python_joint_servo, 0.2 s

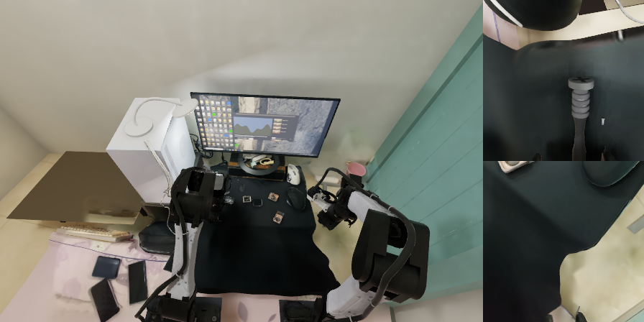R joints -17 99 56 -39 -12 -56, 312 -260 154, 20 16 -97, 63 -77 0, 12. L joints -8 140 85 -46 -11 -86, 369 177 20, -14 22 -97, 96 -21 -19, 33. Camera -41 24 930, 63 3 -78, 3 -100 -1
right.servo_j([-0.303, 1.730, 0.983, -0.683, -0.207, -0.971])
right.gripper.move(0.012)
left.servo_j([-0.147, 2.450, 1.484, -0.797, -0.188, -1.501])
left.gripper.move(0.033)

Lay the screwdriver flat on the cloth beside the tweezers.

right.gripper.move(0.011)
left.servo_j([-0.147, 2.448, 1.477, -0.796, -0.196, -1.499])
left.gripper.move(0.032)
